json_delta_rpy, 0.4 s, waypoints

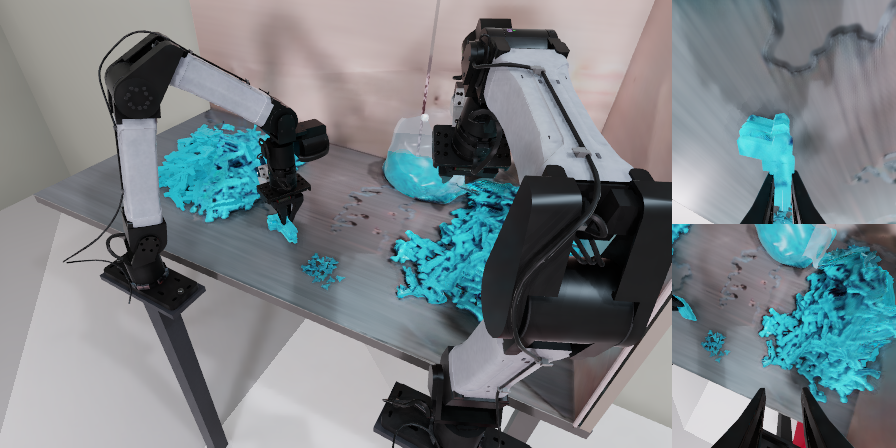R 258 -189 268, 44 21 -87, 42 -91 -1, 33. L 271 165 43, 0 0 -100, 88 -47 0, 16. Camera -314 -297 602, 68 39 -62, 50 -87 0

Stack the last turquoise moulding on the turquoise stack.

{"right": {"position": {"x": -0.3, "y": -0.1, "z": -0.2}}, "left": {"position": {"x": -1.0, "y": 0.6, "z": -1.2}, "rotation": {"roll": 0.1, "pitch": 0.2, "yaw": -0.2}, "grip": 0.10}}
